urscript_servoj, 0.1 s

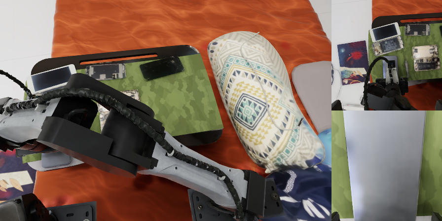R joints 68 148 111 -48 11 65, 218 237 43, 21 0 -98, 5 -100 1, 93. L joints 14 77 98 -84 6 12, 275 257 427, 46 0 -89, 0 -100 0, 93. Camera -14 -4 689, 42 -12 -90, -13 -99 7
servoj([1.1798, 2.5904, 1.9379, -0.8351, 0.1949, 1.1289]) # right
rq_move(0) # right
servoj([0.2372, 1.3481, 1.7027, -1.4623, 0.1116, 0.2110]) # left
rq_move(0) # left

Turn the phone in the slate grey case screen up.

servoj([1.1805, 2.6139, 1.9177, -0.7816, 0.1985, 1.1283]) # right
